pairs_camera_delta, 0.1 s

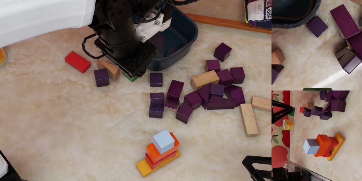R 189 125 558, -58 -31 75, 49 61 63, 44. L -3 -48 709, 19 36 91, 71 59 -38, 29. Camera 699, 0 -54 -84

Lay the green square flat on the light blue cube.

R: rotation rx=+0.0 ry=-0.1 rz=+0.0 grip=-1 | L: position x=+16 y=+26 z=-36 rotation rx=+1.1 ry=+2.8 rz=+2.4 grip=-12
